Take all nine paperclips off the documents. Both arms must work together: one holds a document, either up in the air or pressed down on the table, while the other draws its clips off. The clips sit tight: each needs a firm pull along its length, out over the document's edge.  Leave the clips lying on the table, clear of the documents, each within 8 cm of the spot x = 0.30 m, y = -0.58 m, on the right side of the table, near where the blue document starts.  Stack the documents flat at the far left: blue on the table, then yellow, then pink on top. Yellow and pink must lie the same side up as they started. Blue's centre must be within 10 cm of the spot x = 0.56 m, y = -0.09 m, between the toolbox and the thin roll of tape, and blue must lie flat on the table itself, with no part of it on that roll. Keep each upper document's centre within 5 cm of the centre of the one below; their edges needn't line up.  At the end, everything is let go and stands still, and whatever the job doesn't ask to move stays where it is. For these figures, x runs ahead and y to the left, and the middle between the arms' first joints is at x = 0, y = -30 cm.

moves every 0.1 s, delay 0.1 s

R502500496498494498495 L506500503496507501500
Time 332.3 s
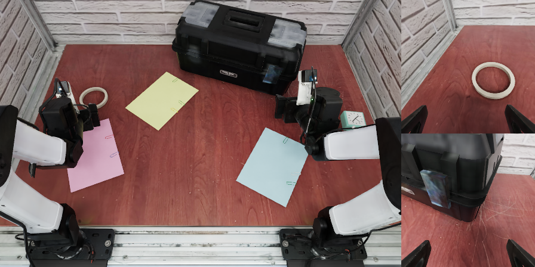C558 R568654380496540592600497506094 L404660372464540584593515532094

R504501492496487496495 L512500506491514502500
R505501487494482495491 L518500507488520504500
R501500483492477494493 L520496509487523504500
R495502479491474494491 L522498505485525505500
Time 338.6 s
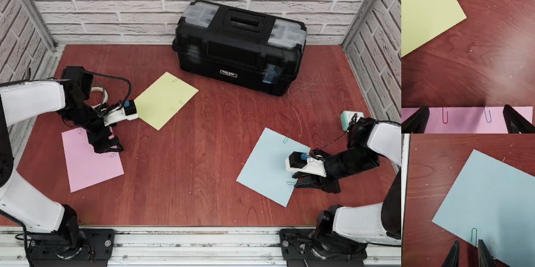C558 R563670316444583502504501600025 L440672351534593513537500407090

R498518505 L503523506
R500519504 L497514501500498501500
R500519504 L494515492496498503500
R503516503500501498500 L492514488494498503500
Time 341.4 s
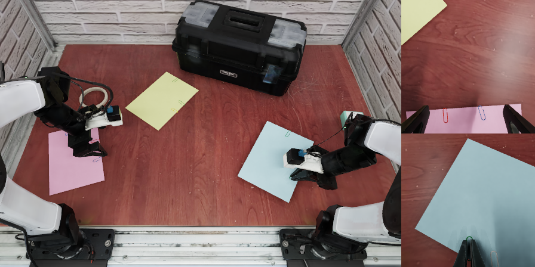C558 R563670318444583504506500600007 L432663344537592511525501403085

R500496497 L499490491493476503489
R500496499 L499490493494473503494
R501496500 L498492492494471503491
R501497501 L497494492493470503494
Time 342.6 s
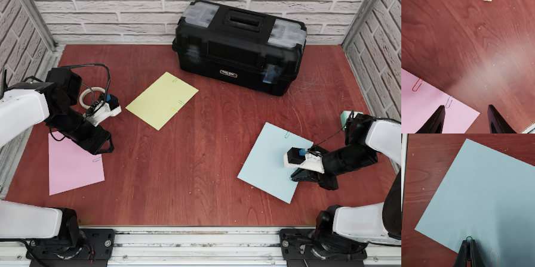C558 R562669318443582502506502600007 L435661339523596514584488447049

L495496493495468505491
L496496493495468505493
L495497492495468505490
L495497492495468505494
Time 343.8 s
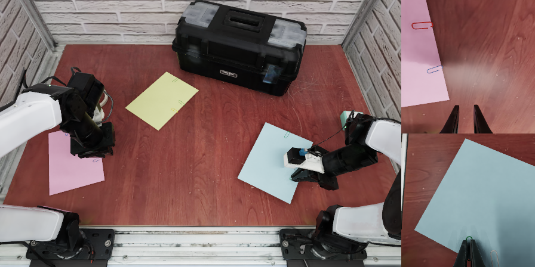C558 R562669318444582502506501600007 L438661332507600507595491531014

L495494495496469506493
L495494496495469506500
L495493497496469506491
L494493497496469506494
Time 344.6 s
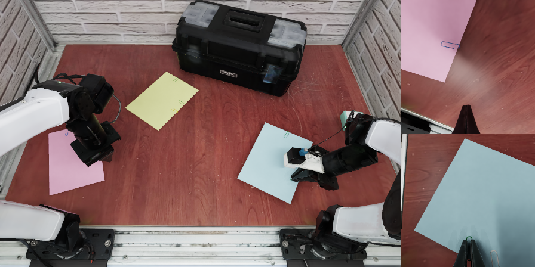C558 R562669318444582502506501600007 L439661329503600499574498567000

L492494501501497505500
L492494502501498505500
L494494502501499504500
L496495502
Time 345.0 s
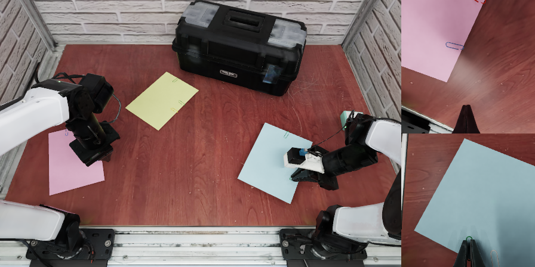C558 R562669318444582502506501600007 L437660329500600499572501569000

L497497500
hold
hold
hold
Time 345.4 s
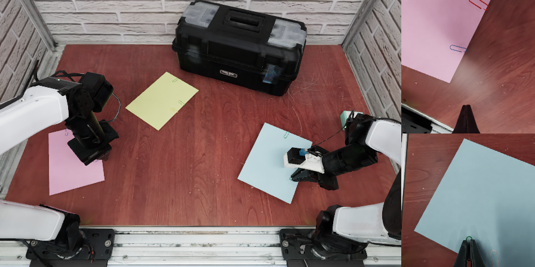C558 R563669318444583502506501600007 L436660329498600499572502569000

hold
hold
hold
hold
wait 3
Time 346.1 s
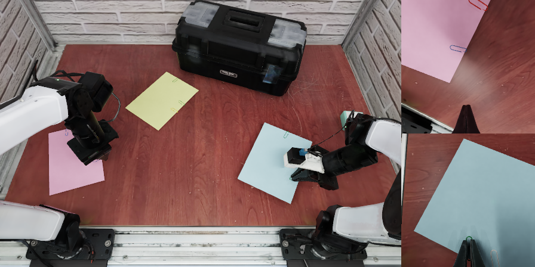C558 R563669318444583502506501600007 L436660329498600500572502569000

hold
R492491505500503500495
R483483510500506500495
R475484521500511500495
R471489529499517501495
R467496532497521503495
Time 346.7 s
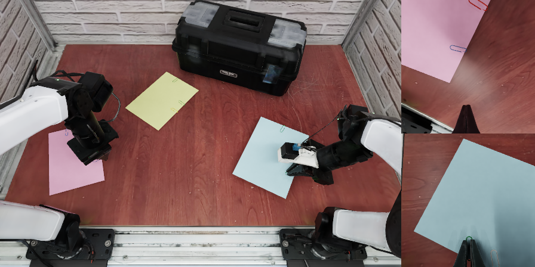C558 R557665322446584506509499600007 L436660329498600500572502569000

R465498535498523503495
R462498534499522503495
R461499532500522502495
R473500525500519502495
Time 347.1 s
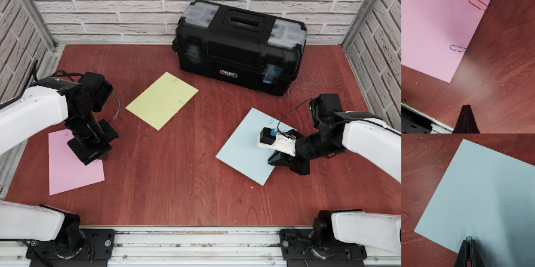C558 R544664329446584512522500598007 L436660329498600500572502569000

R472502522500518501495
R469503520499518501495
R471504516499514501495
R469503516500515501495
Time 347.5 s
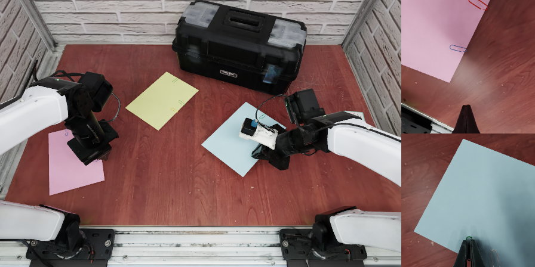C558 R534665332448584516533502595007 L437660329499600499572501569000

R466501517501516501495
R467499515502513501495
R464497516503514502495
R461494517504515503495
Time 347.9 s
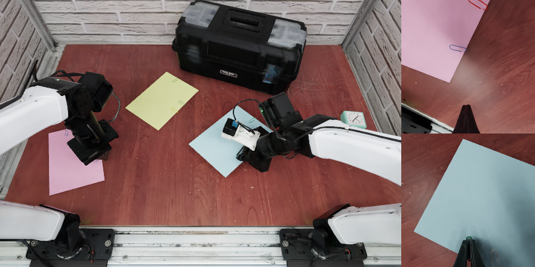C558 R525667333452586519541504591007 L437660329499600499572501569000

R461493515505513503495
R460493513505514503495
R458493511505515503495
R458493509504514504495
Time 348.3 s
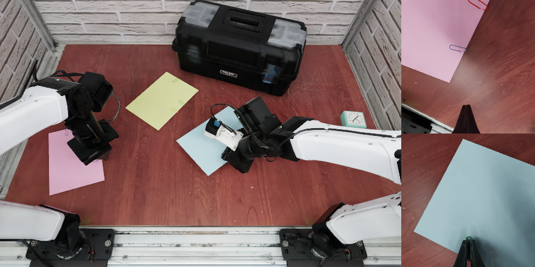C558 R513667332454586523548502588007 L437660329499600500572501569000

R457493506504514504495
R457493504504515504495
R456493501505514504495
R456493498504514504495
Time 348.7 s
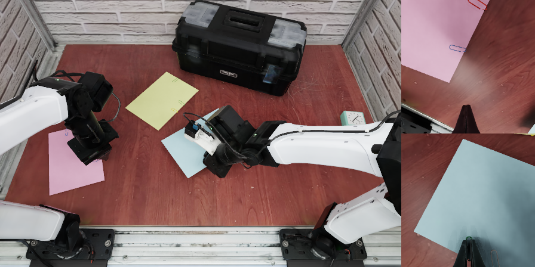C558 R500667329457586526554501584007 L437660329499600500572501569000

R456493496504515504495
R458493495504514505495
R460495491504514504495
R462496488503514504495
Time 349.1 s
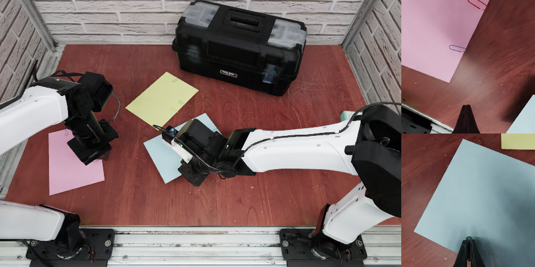C558 R487666324458585531560500580007 L437660329499600500572501569000

R464497487503513503495
R465497484503513503495
R467498482502514502495
R469499481502513502495
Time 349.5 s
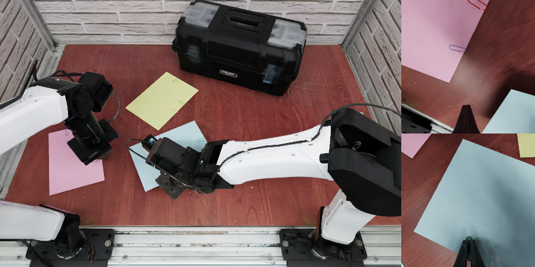C558 R475665316460585535566500575007 L437660329499600500572501569000

R472501478502513502495
R475504476503513502495
R478506475503513501495
R479514483503511501495
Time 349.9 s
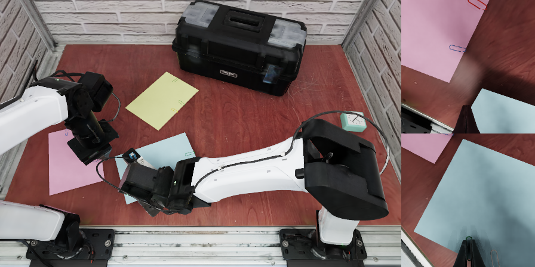C558 R466666306462585537571500571007 L437660329499600500572501569000

R480522493503510502495
R487525502503508502495
R492524505503506502495
R492518505503504504495
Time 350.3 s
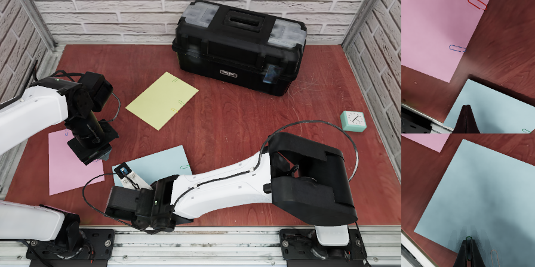C558 R463674303467586539574498567007 L437660329499600500572501569000

R492516504503503505495
R494513504503503504495
R497511503503503503495
R500509502502502501514
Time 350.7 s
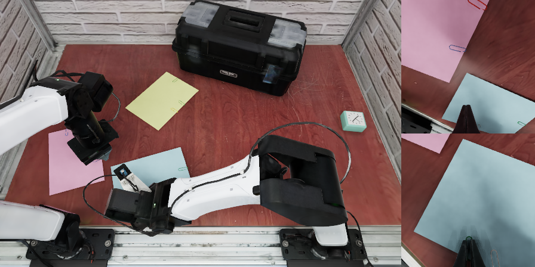C558 R461675304464584540575500566007 L437660329499600500572501569000

R501509502502502501505
R501507502502502501512
R501504502502502501505
R500497502502502501508 L511503501500500504500
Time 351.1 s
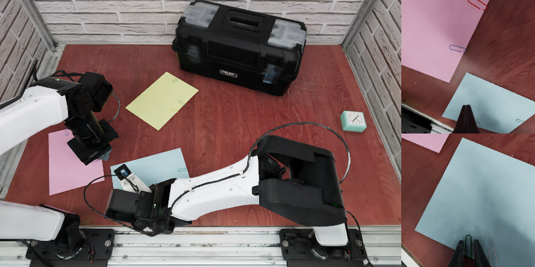C558 R461676304464584540575500566020 L437660329499600500572501569000

R500491502502502501500 L521506502499500508500
R504490502506502505500 L524515503499499509500
R506489501510501509500 L518525504499495508500
R508489501513501513500 L508532503500493506500
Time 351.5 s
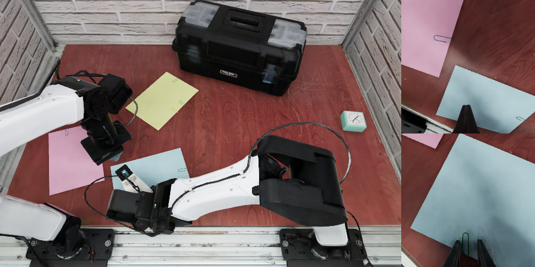C558 R464676304465584541575498566023 L445662329494600499576505565000

R504487502514500515500 L502534502501494505500
R498486504513501515500 L498531499500495504500
R498485505513500515500 L497521499500496503500
R500485504514500516500 L497513500500497503500
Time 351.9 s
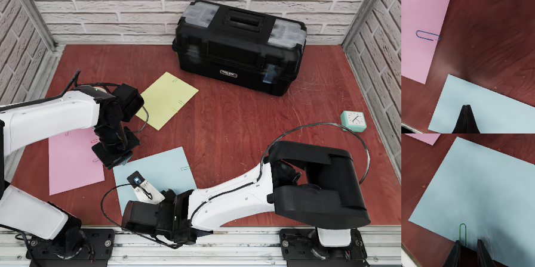C558 R467677303458577548574498567023 L446669330493600500574505568000

R502485503515500517500 L496509498499498503500
R502485503515500517500 L494509496498498504500
R498485503511501514500 L494509494497498504500
R499485504510501513500 L494509494497498504500
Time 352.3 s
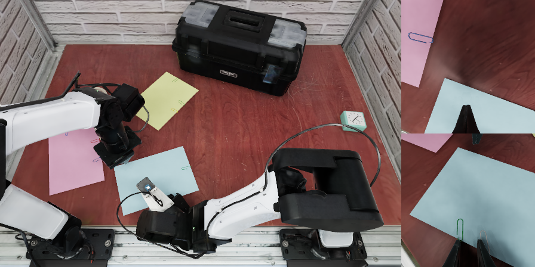C558 R470676303450567555572498569023 L447670332493600501573504568000

R500485503510501513500 L494508494498498504500
R501485502510501513500 L496505496499499503500
R501485502510501514500 L498502498
R502484502510501514500
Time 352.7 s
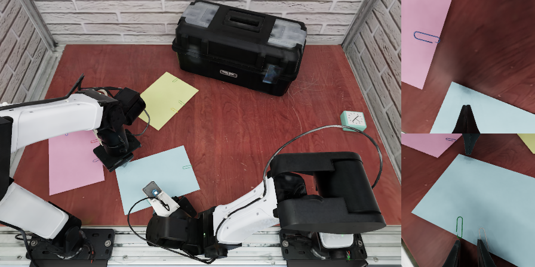C558 R473676303445559559571497570023 L445672330490599499572508569000

R501484503509502513500
R498484502507502511500
R495485503505502510500
R496488503504502508500
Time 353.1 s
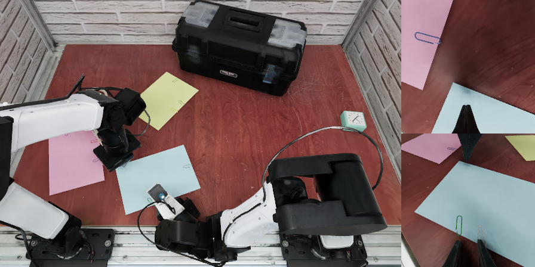C558 R473675303441554561571498570023 L445672330490599499572508569000

R499491502503502506500
R500493502503502505500
R500494501502502504500
R499495501502501503500
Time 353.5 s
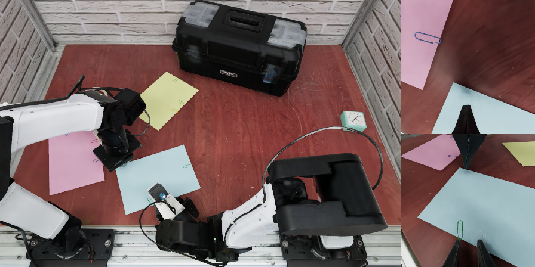C558 R472673303440550563572499569023 L445672330490599499572508569000

R499497501
hold
hold
R501502499
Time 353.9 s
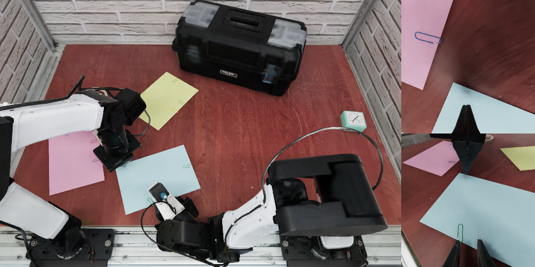C558 R472672304439548564572500569023 L445672330490599499572508569000

R501502499
R501502499
R501502500
R501502500
R500502500
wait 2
R503502510499495499500 L511500492500497502500
R507503520499491499500 L521500484500495504500
R506501518499491500500 L519500485500495504500
R497496510499493503500 L515499486500492505500
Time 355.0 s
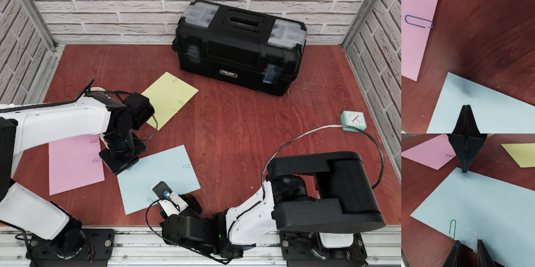C558 R477676309441552562570496571023 L452673326488599499573509567000

R488492498500494506500 L513498489500490506500
R489494495499495505500 L514497489501490506500
R492498496499497504500 L514496492501492505500
R495505497499498503500 L506494497502492503500
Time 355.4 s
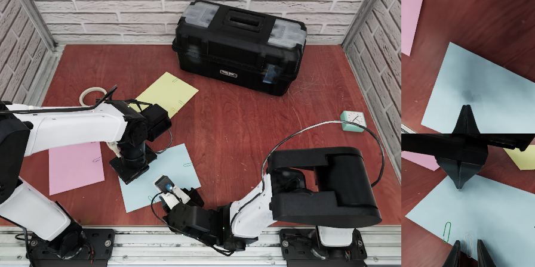C558 R475674309437550559568498574023 L456674321483599498569513571000

R496508497499498502500 L501494501501494502500
R496508497499498502500 L499494502501495502500
R498507497499498501500 L499494503501497501500
R501509496498498498500 L500495503
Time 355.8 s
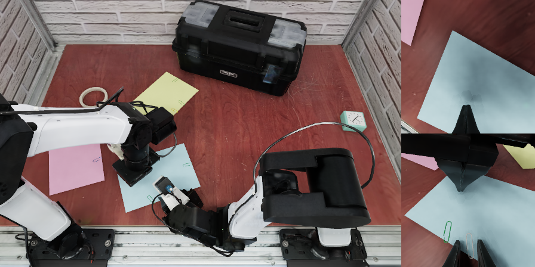C558 R474676309436548559568499574023 L457673321482598497566514574000

R502510496498498497500 L500495503
R504512496498498496493 L500495503
R506515496498497494493 L499497502
R506515496498498494489
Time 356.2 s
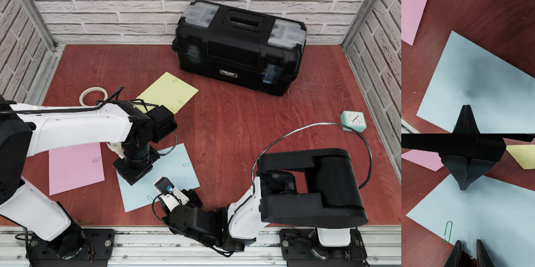C558 R474676308435548559567500574017 L457672322482598498565514575000

R506514496498498494493
R507515497498498494500
R506515496498498494500
R506515496498498494500
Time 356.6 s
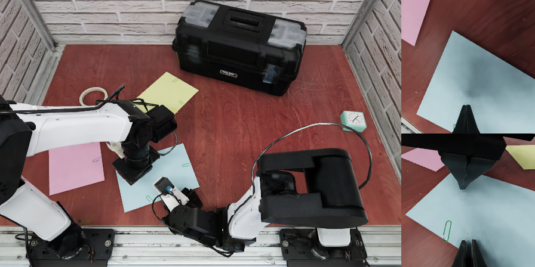C558 R474676308435548559568500574009 L457672322481598498565514575000

R506515496498498494500
R506514496498498495500
R506514497498498495500
R506513497498498495500
R506512497498498495500
R506513497498498494500
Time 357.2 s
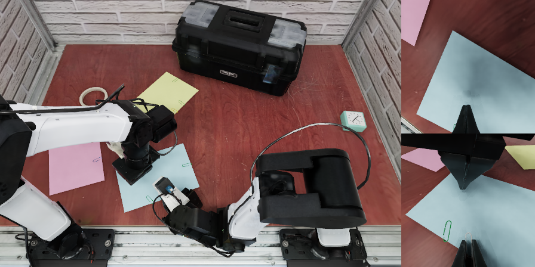C558 R474676308435547560568500574009 L457672322481598498565514575000

R506512497498498495500
R506512497498498495500
R506512497498498495500
R505512497498498495500
R506512497498498494500
R505512497498498494500
R505512497498498495500
R506512497498498495500
R506512497498498494500
R506512497498498494500
R506512497498498494500
R505512497498498494500
R506512497498498494500
R506512497498498494492
R506512497498498494492
R505512497498498494494
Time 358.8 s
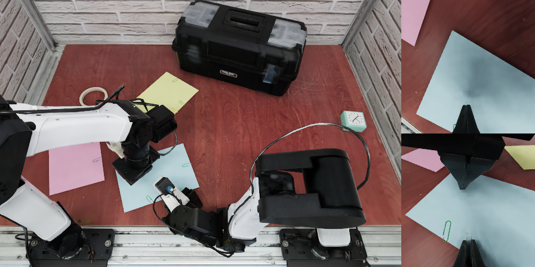C558 R474676308435547560568500574007 L457672322481598498565514575000

R505512497498498494495
R506512497498498494495
R506512497498498494495 L499504501
R506512497498498494495 L498508501
R502505498499499497495 L498514501
R499499499499499500495 L496519499
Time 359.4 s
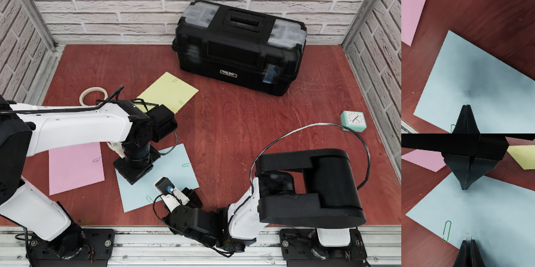C558 R474676308435547560568500574007 L457673322483598499565512575000

R499498499 L495519497498500502500
R499497498 L496517495497500502500
R499498499 L494519494496500502500
R499498499 L491522493496499503500
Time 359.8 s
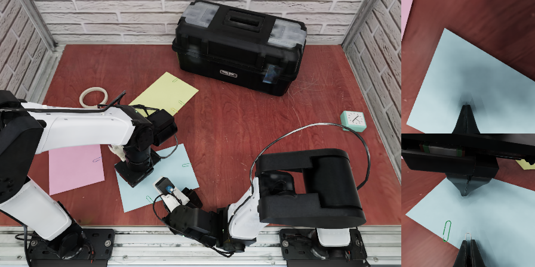C558 R474676308435547559568500574007 L457677322482598498565513575000

R499498499 L486530490495499505500
R499499499 L482538487494499506500
R507511494498497493495 L479541487494499507500
R516523490497496487495 L476542486494498508500
R519528488497495485495 L475544486494498509500
R529539484496494480495 L473543488495498510500
R537549479495492474495 L470543490496498511500
R538548477495492474495 L467542492498498513500
R539548475495491474495 L464542495499498515500
R539548474495491474495 L463541496500498516500
R539547473495490474495 L461541497500499516500
R539547472495490474495 L461541497500499516500
R539546471495490475495 L461541497500499516500
R539546471495490475495 L461541497500498516500
R539546471495490475495 L461541497500498516500
R541546469495490475495 L461541497500498516500
R543546468495490475495 L461541497500499516500
R536532472497492482495 L466542493498499514500
R528519476498495489495 L471543489496499511500
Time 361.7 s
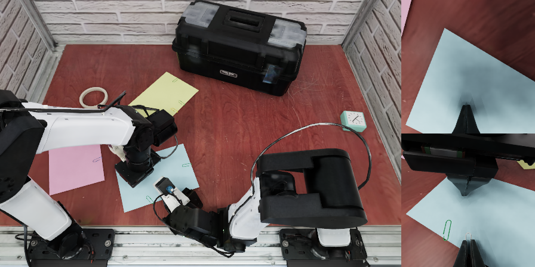C558 R474676308435547559567500574007 L457677322482598498565513575000

R525505477499497495495 L480532491496499507500
R517491488500502501495 L490521492496500503500
R511476498500504501495 L494507496498500502500
R505462502501504502495 L498493501500500500500
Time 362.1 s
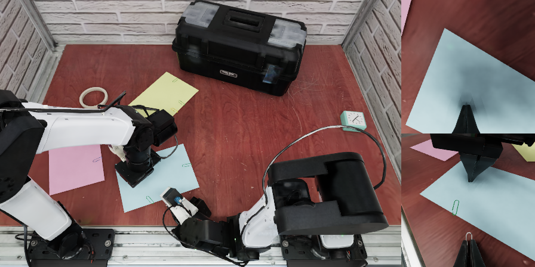C558 R480676301434551555564499577007 L457677322482598498565513575000

R500464504501504503495 L497493500
R494467505502504508495 L497491500
R489470505502505511495 L497488500
R484468505502505514495 L498486500
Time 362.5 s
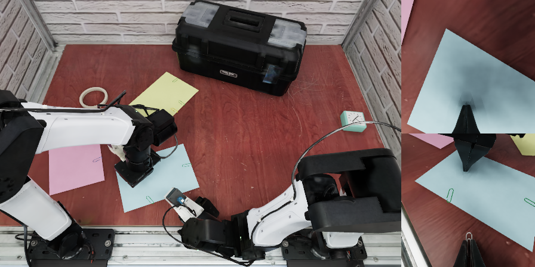C558 R485676300440558555563493577007 L457676322482598498565514575000

R483466505502505515495 L498485500
R483466505502504515495 L497487499
R483466506502504515495 L496491499
R484470505502504514495 L496494499
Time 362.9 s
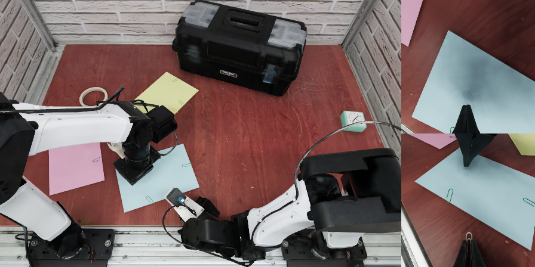C558 R484673301438556555564495577007 L457673322482598498565513575000

R487478504502503511495 L497495499
R492487503501502507495 L498495500
R496494501500501504495 L498495500
R498497500 L498496500
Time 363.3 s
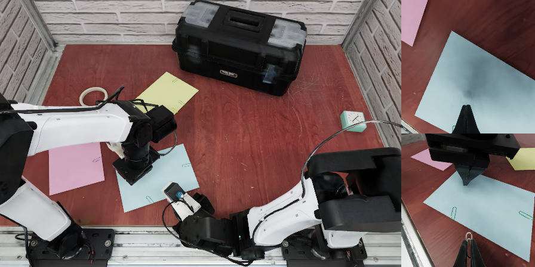C558 R481668302435549558567499575007 L456672322481598498565514575000

L499497500
hold
hold
hold
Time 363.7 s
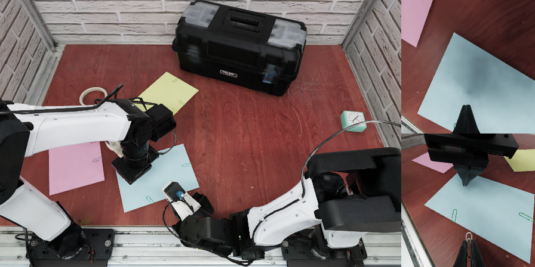C558 R481668302435549558567500574007 L456672322481598498565514575000

hold
R506501513500503499495 L494500502500500499500
R513501527499506499495 L488500504499501497500
R518502539499508498495 L483500504498501495500
R518504532499507498495 L486503500497502496500
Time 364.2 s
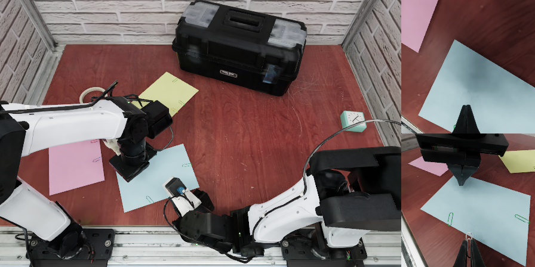C558 R482666308438548562571502570007 L453670324483599498564512576000

R521508528499505496495 L488505497496503496500
R524510528498505496495 L489506497496503495500
R528509534498507496495 L486505499496502494500
R523508527498505497495 L490505499497502494500
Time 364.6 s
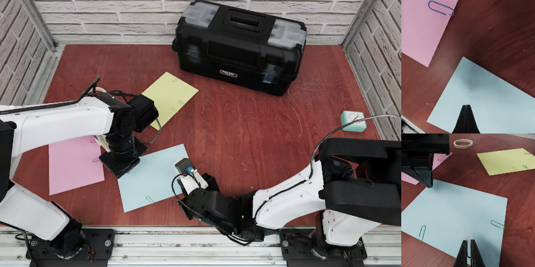C558 R488666320445549568578503562007 L448670325486599496564512576000

R523508523498504496495 L492505499497503494500
R526509524498505496495 L492505498497503494500
R532509531498507496495 L489505499497503493500
R526509522498505496495 L493505499497503494500
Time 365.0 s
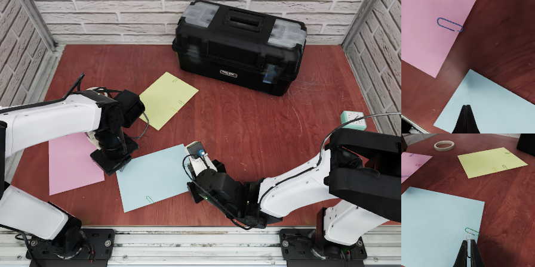C558 R495666329451549572584503555007 L443670326490599494565511575000

R527509520498504496495 L498505498498503495500
R530509520498505496495 L503506496498503497500
R537510525497507496495 L504506496499502497500
R529509519497505496495 L503506496
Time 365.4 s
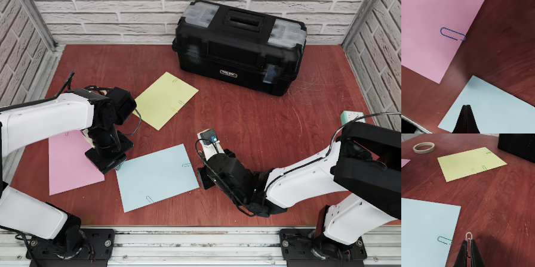C558 R503666338458550576589503546007 L442670326492599493567510574000

R529509516497504496495 L503506496
R532511515497505496495 L503504497
R541513519496507495495 L503502500
R533513513496505495495 L502501501
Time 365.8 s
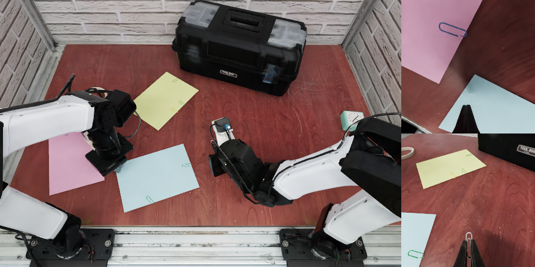C558 R512665346466551579593504538007 L443671325494600492567510573000

R532511511496504496495
R535512510496505496495
R543513512495507495495
R534513507495505495495
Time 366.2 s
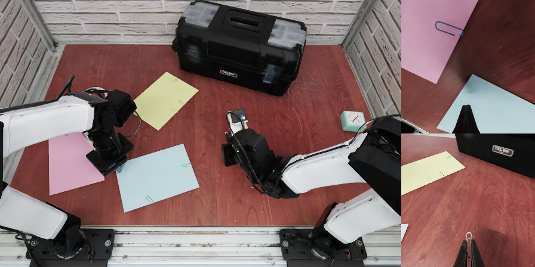C558 R523665352474551582596504528007 L443671326495600493568509573000

R533513504495504496495
R537514504494505496495
R547516506494508495495
R535514502494505496495
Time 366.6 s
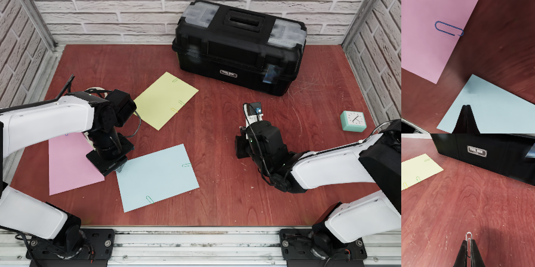C558 R534665357483552584598504518007 L443671326495600493568509573000

R534515499494504496495
R537515498493505496495
R546515499493508496495
R534514496494505496495
